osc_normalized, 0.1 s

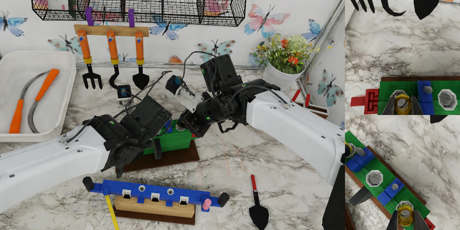R 397 -79 138, 33 47 -82, 82 -58 0, 21. L 370 58 132, 68 9 -72, 14 -99 1, 21. Camera 1 -4 698, 59 -7 -80, -3 -100 6

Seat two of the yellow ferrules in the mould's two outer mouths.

[0.000, 0.000, -0.017, -0.006, 0.017, 0.000, 1.00, 0.000, 0.001, -0.012, -0.003, -0.001, 0.006, 1.00]
